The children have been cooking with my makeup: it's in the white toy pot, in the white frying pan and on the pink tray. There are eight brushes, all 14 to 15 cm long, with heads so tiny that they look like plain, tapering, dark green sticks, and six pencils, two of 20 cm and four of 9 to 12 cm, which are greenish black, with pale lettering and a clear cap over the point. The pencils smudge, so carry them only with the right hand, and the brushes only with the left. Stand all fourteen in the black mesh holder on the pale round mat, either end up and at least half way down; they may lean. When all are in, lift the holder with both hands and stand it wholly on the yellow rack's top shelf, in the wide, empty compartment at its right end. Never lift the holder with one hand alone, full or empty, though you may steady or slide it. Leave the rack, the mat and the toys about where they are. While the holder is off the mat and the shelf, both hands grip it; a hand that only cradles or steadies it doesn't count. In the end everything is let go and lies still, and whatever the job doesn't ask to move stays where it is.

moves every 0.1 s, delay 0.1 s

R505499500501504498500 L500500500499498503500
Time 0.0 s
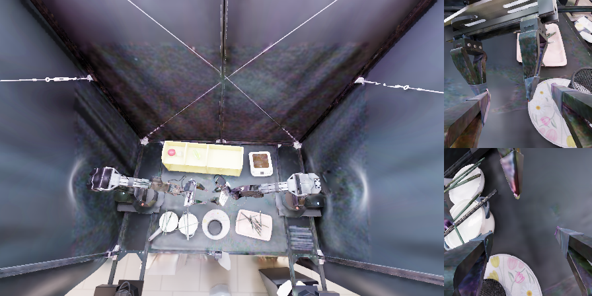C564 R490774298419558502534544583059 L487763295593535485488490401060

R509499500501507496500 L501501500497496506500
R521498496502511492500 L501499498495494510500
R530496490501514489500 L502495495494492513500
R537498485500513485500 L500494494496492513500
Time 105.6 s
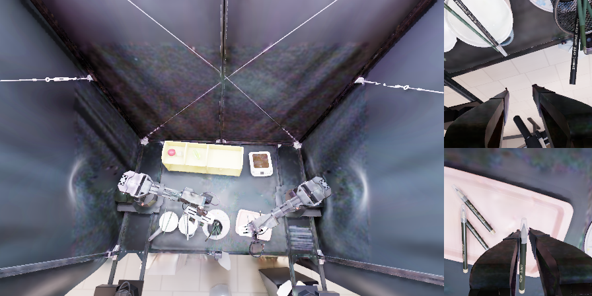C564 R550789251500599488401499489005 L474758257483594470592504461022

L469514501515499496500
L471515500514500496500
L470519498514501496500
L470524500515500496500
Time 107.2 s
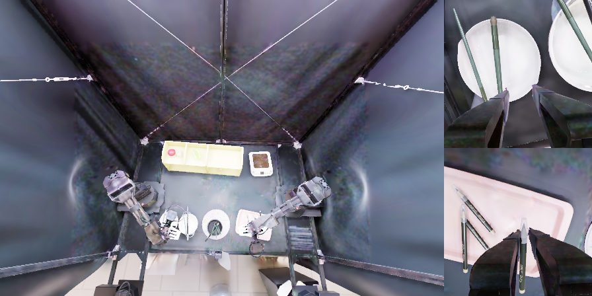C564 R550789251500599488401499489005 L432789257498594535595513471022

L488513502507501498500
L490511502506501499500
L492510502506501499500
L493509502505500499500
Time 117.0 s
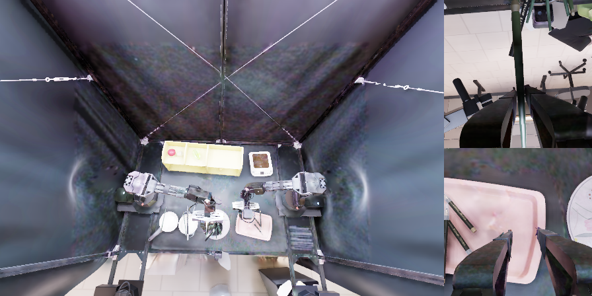C564 R543786266495576435400497504021 L490753248496580441600500494007

R545527502512499495500 L524512495488496500494
R534522501509499496500 L518507497491497500494
R535523501509499496500 L511514500494498499494
R539525503510500495500 L507522503496499499494
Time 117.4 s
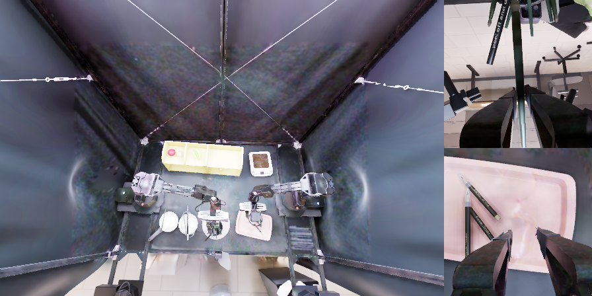C564 R553790268495583444400497504021 L497758246498573432600500497007

R545527503512500495500 L505530505496498500494
R535522502509499495500 L501522504497498502494
R530520501507498496500 L499523506
R526519502506499495500 L498524508
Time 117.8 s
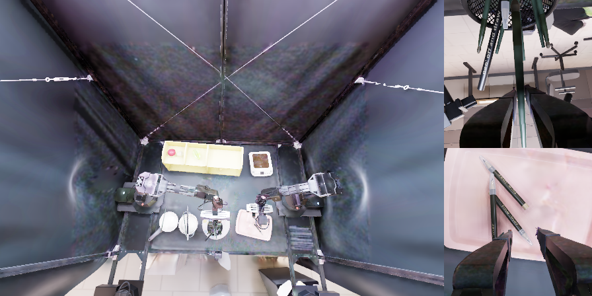C564 R563795269495588453400496505021 L500766248499571430600499498007

R525518502506499495500 L498525509
R523516501505499495500 L498520508
R517514501503499495500 L498516505
R513512500502499495500 L497514504
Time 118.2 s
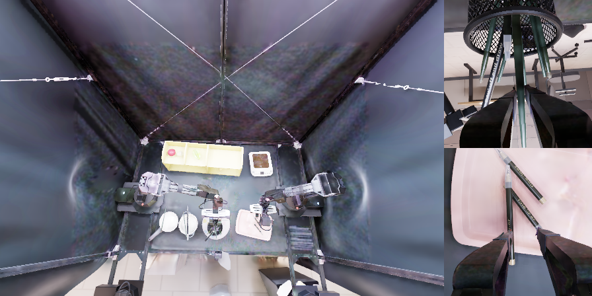C564 R569797269495591458400496504021 L500775251499571430600499498007

R511511500502499495500 L497512504
R511511500501499495500 L497509503
R511511500501499495500 L497508503
R510511500501499495500 L497505501
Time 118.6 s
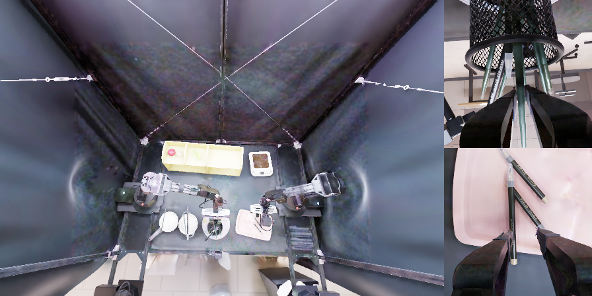C564 R569798269495591459400497504021 L500778252499571430600499498007

R508509500501499497500 L497505502
R506506500 L497506502
R503503500 L497506503
L497503502
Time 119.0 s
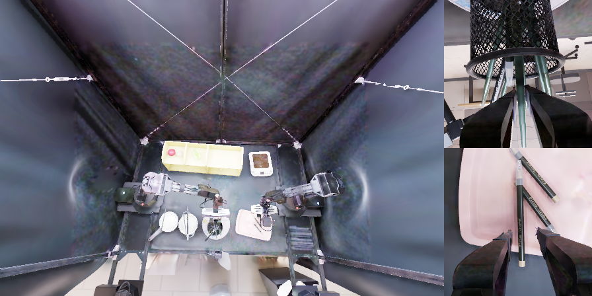C564 R571800269498591459400500504021 L500781253499571430600499498007

L497501501
L498499500499499500514
L497499500499499501509
L497499500500499501506
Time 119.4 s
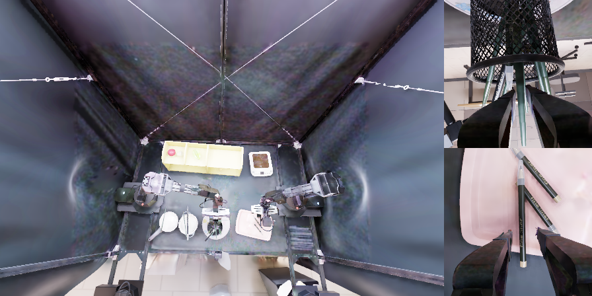C564 R571800269498591459400500504021 L500781253499571430600499498013

L498498500
L499498500
L499497499
L500497499
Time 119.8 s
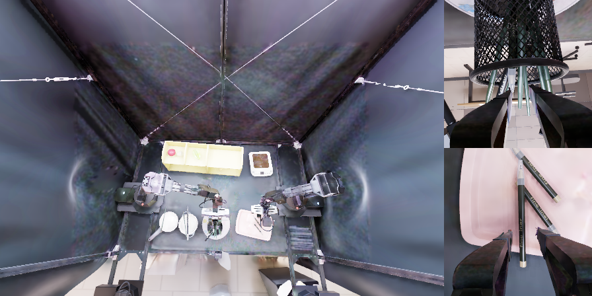C564 R571800269498591459400500504021 L499782253499571429600500498016

L500497500
L500497500
hold
hold
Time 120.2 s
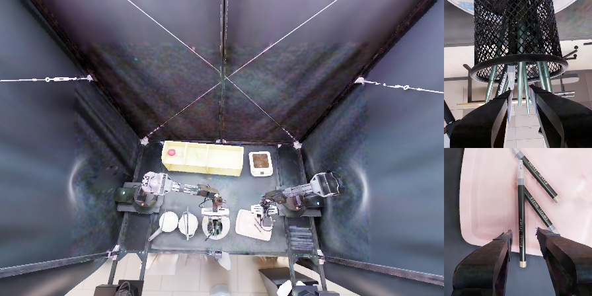C564 R571800269498591459400500504021 L499781253499571429600500499016

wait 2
R500506500 L500495504
R501513500 L500489508
R502516500 L495477512503500499500
R502516499 L490468514505500499500
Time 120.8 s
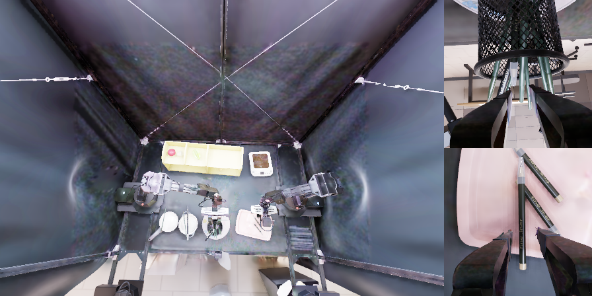C564 R571803270498591460400500503021 L498779254499571430600501499016

R501512499 L491473510505500499500
R501509499 L482479507508501499507
R501507499 L474482505512501499507
R501507499 L470483502513502499500
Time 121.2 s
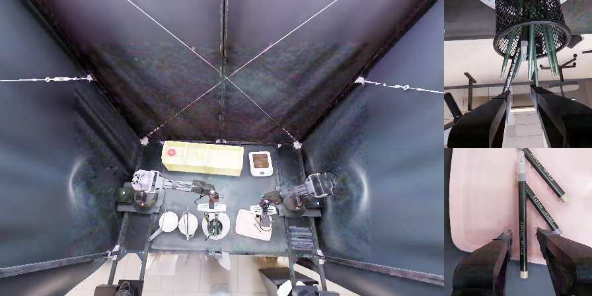C564 R572807270498591460400500503021 L493768259500578438600500500022

R501504499 L465496500515502499500
L462508501516502500500
L467512502515502500500
L467515503515502500492
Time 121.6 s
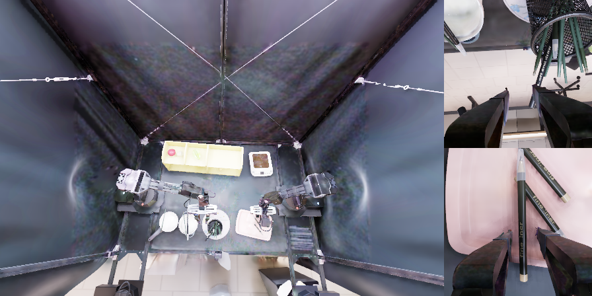C564 R571808270498591460400499504021 L482767259500587451600499499022

L465519503516502500492
L467519503515502500495
R502500500500500499478 L466520502516503500500
R501500500500500499478 L464522504517502500500
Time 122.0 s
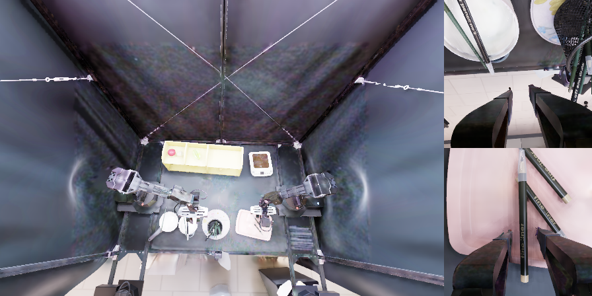C564 R572808269498591459400500503009 L468772261501595469600499499015

R500500500500500500491 L466520503516502500500
L466520504516503500500
L465521504517503500500
L467521504516503500500
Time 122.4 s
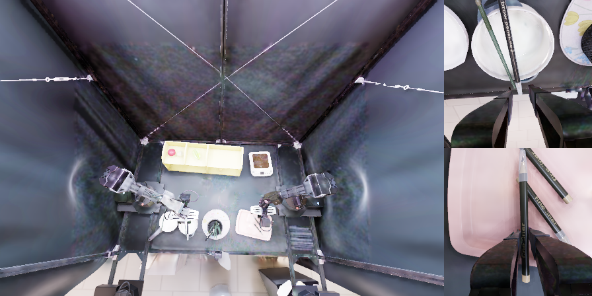C564 R572808269499591459400500503004 L457777261501599485600499499015

R500495501 L466521504516503500500
R500490502 L464521505517503500500
R499488502 L466520505517503501500
R496484502499502499496 L466520505517503501500
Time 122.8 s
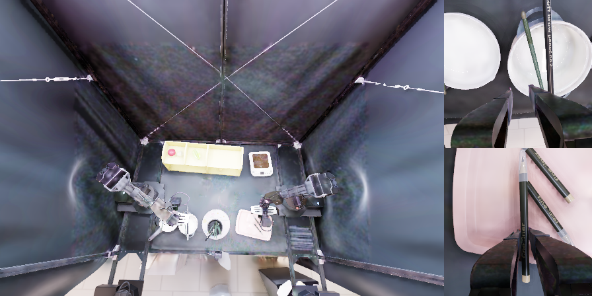C564 R573807269499591460400501503004 L445782262502600502600498498015

R492479501499504498496 L464521506518503501500
R490478501499505498496 L466520506517504501500
R487482501498508496496 L465520506518504501500
R484485500497511494496 L463521508519503501500
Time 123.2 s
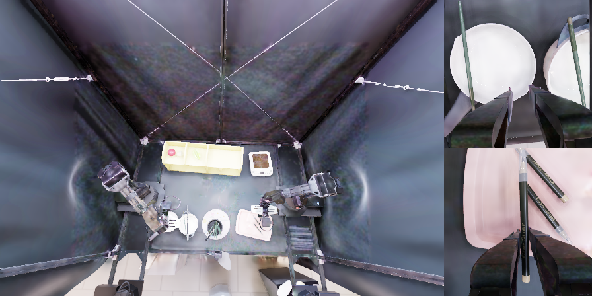C564 R572801269502591459400505507004 L433788263502598519600498497015

R483488500497512493496 L465520508519503501500
R482488499496514492496 L469518507517503501500
R480486498495516490496 L473517507516503501500
R477484497495518489496 L483512507511503501500
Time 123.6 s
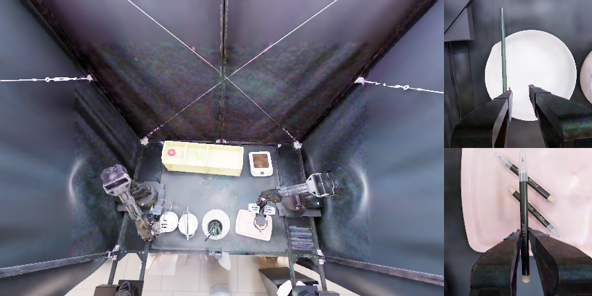C564 R569798268505589455404517521004 L422793264503593536600499496015

R477484497495518489496 L492508506508502502500
R477483497495518489496 L498505506505501501500
R477483498494518489496 L499504504504501501500
R477483497494518489496 L499504504504501501500
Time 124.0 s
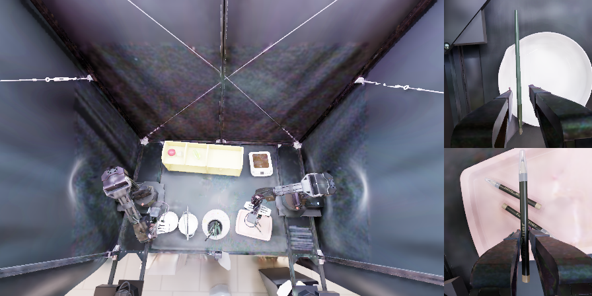C564 R563793267509585449414533540004 L418794264503591541600499495015

R477484498495518488496 L499504504504501501500
R477483497495518489496 L499504503
R476483498495518489496 L500502502
R477483498494518489496
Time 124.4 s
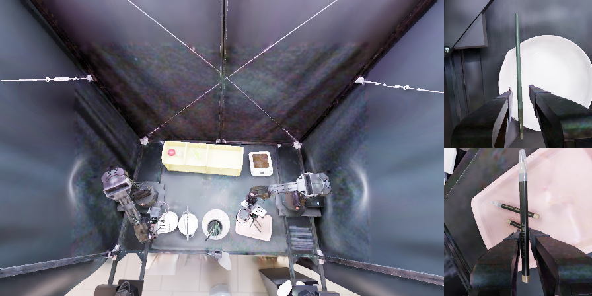C564 R558789265511581442432549555004 L418795265502590543600500494015

R477482498494518489496
R476482498494518490496
R476482498495518490496
R476482498495518490496
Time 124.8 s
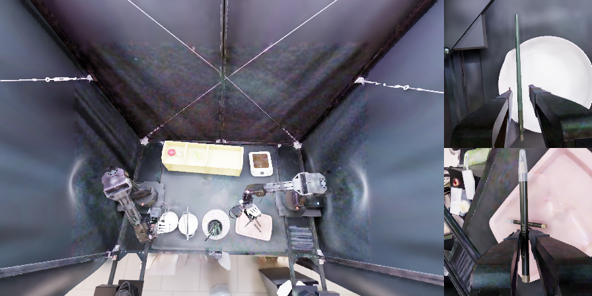C564 R551784263510575435458563565004 L418795265502590544600500494015

R476482498494518490496
R477482498494518490496
R476481499495518490496
R476481499495518490496
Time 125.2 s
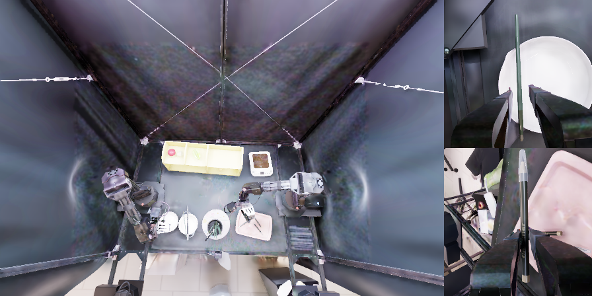C564 R546780262508570429481570568004 L418795265502590544600500494015

R478482499495517491496
R482485500496512495496
R483486501497510497496
R485487501497509497496
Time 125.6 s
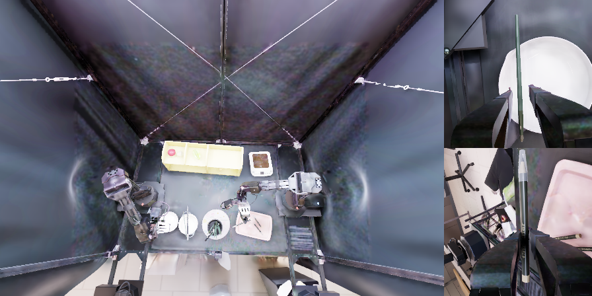C564 R541777261504567426502574567004 L418795265502590544600500494015

R485488502497509497496
R486487502497509497496
R488489502498507499496
R487489502498506499496
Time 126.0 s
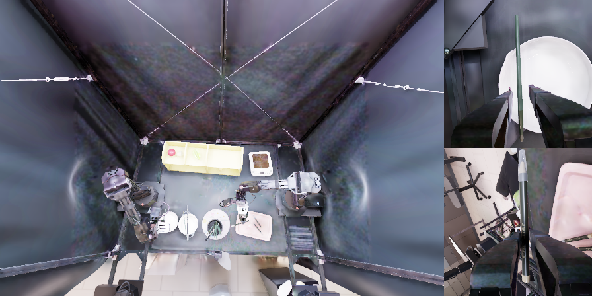C564 R538775260501564424514576564004 L418795265502590544600500494015

R486489502498507499496
R487489502498507499496
R490491503499505501496
R491492504499503503496
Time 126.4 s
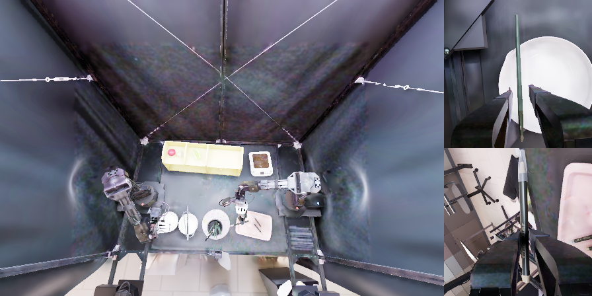C564 R537774259500563422522576562004 L418795265502590544600500494015

R492493504500502503496
R493493504500501503496
R493493503500501503496
R495494503
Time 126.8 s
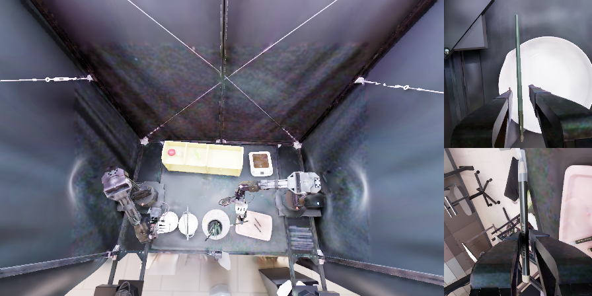C564 R536773260498563422522576561004 L418795265502590544600500494015

R497495502
R498496501
R498497500
R499498500
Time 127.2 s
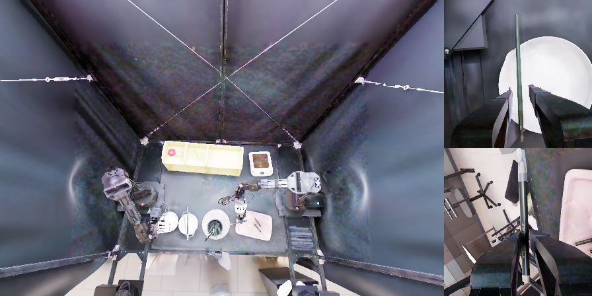C564 R535772260497563422522576561004 L418795265502590544600500494015

hold
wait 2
R497493498500502497496 L499506500
R493486497501505493496 L499512500
R487476495502508488496 L498515501
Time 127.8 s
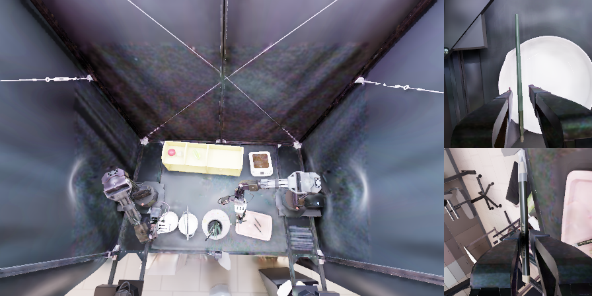C564 R533770261496563423524576561004 L418797265502590544600500494015

R484469493502509485496 L498516501
R489477493502505489496 L498511501
R488483492502506488496 L498510501
R484486491502508485496 L499511501
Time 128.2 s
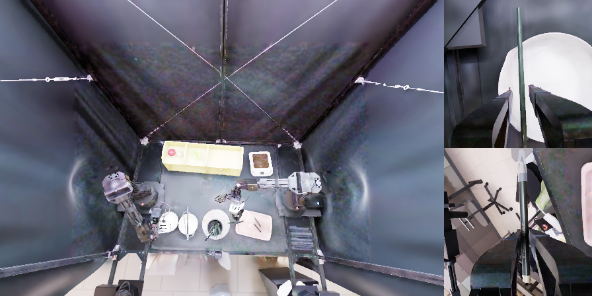C564 R527760260497565424544569558004 L418801265502590544600500494015

R481489490502510482496 L499509501
R480492489503510481496 L500505500
R480496490503510481496 L500502500
R480498490503510481496 L499501501
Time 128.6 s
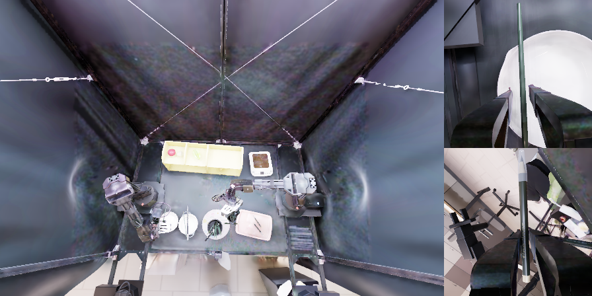C564 R521756257500567426564557552004 L418804265502590544600500494015

R479499490503511481496 L499500501500500500485
R479500490503511481496 L499500501500500500485
R479502490503511482496
R479504490503511482496
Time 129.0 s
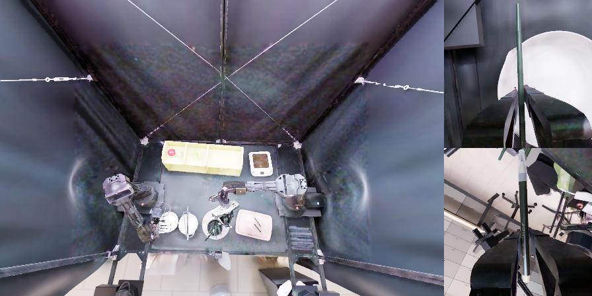C564 R512754255505569428584537540004 L418804266502590544600501494004

R480505490503511481496 L500492499
R480505489503511481496 L500484498
R480510489503510482496 L506473496497500500497
R481516490503510482496 L514466492493500500497
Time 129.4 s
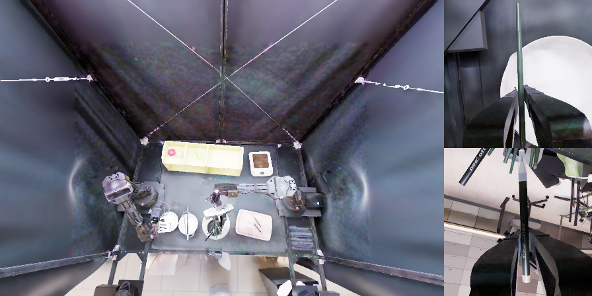C564 R505755253509569428594518529004 L417801266502590544600500494004

R486527494503507487496 L524466490488500500497
R490534497502505491496 L531469491486499500497
R493536498501503494496 L533472491486498500497
R496537502501502495496 L534473491485498500497
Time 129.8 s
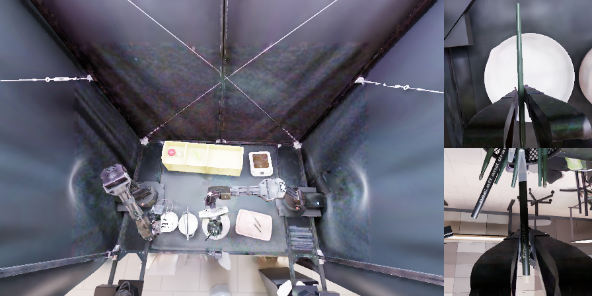C564 R499764252513569429598504521004 L425790264502594533600500493004

R498538506501501497496 L536472490484498500497
R500537508 L536473490484498500497
R500533510 L537472490484498500497
R501528509 L537471490484499500497
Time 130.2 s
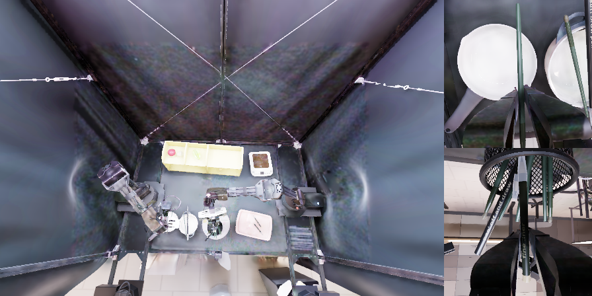C564 R498776253513569429598503521004 L437781262500599514600501494004

R502525507501501497496 L537471490485498499497
R502519505 L535472491485498499497
R502515504 L532475492486499499497
R503512503 L529478493488499499497
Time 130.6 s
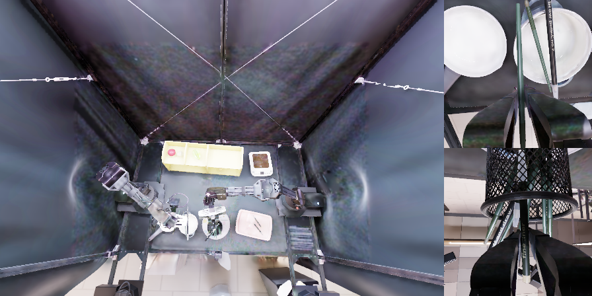C564 R497781255513569429598502520004 L447773259500600497600500495004

R503511503 L525481494491499499497
R503509502 L520484495493499499497
R503508502 L517486496494499499497
R503507502 L516487496494500499497
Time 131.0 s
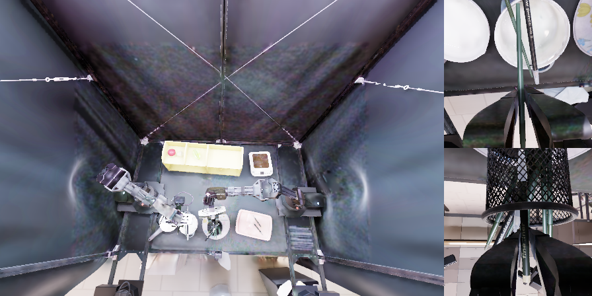C564 R497782255513569429598502520004 L452769258499599490600500495004

R504506502 L515488497495500498497
R504506502 L514489497495499498497
R503506502 L514489497495500498497
R502504501 L513490498496500499497
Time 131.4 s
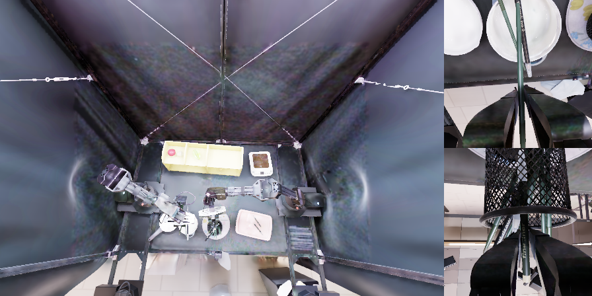C564 R498783255514569429598501520004 L455767257499599485600500496004

R501503501 L512490499496500499497
R501502501500500499514 L510492499497499498497
R501500501500501500511 L509493499498499498497
R501500500500500500507 L508493498
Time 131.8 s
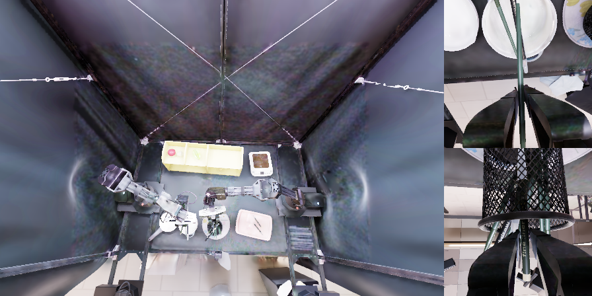C564 R498784256514569429598500520014 L456766257498598482600501496004

L507494499
R499497500 L506494499
R499497500 L507494499
R499497500 L505496499
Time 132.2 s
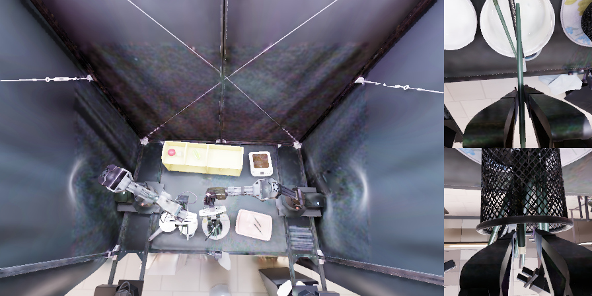C564 R498784256514569429598500520014 L457765257499598482600500496004

R499497500 L504497500
R499497500
R499497500
R498497500
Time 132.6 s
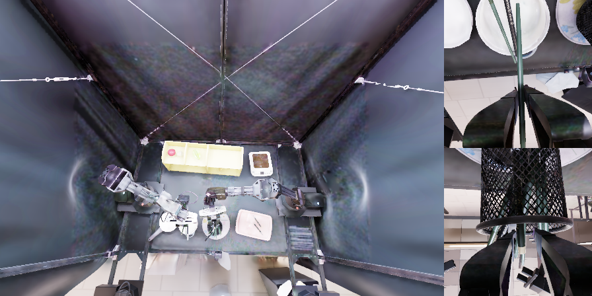C564 R498784256514569429598500520014 L458764257500598481600499496004

R498498500
hold
hold
hold
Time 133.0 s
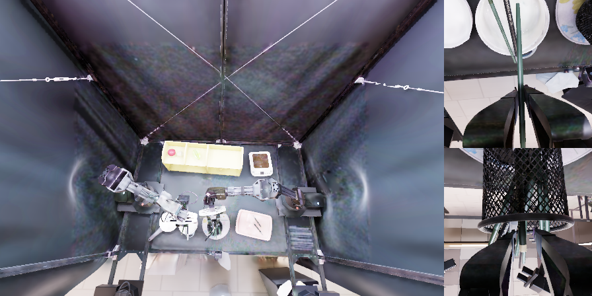C564 R498784256514569429598500520014 L458764257500598481600499496004

R499495504
R499489508
R503477511502500501500
R507466511504499502500
R507471507503499502500
